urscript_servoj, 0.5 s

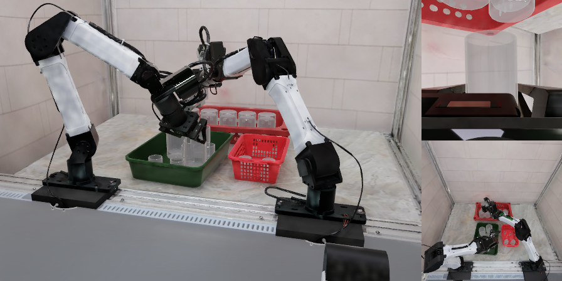R joints 40 137 115 5 5 2, 539 129 208, 79 54 -29, -56 83 0, 65. L joints -67 75 41 -26 -28 -37, 191 59 114, 60 -23 -76, 38 93 2, 85. Camera -870 -264 489, 92 23 -33, 24 -97 0
servoj([0.6960, 2.3862, 2.0029, 0.0890, 0.0902, 0.0322]) # right
rq_move(76) # right
servoj([-1.1636, 1.3018, 0.7177, -0.4623, -0.4924, -0.6476]) # left
rq_move(23) # left

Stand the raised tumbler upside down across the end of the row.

servoj([0.6958, 2.4321, 1.8869, 0.2363, 0.0983, 0.0446]) # right
rq_move(107) # right
servoj([-1.0978, 1.4433, 0.6206, -0.2067, -0.4317, -0.5733]) # left
rq_move(25) # left
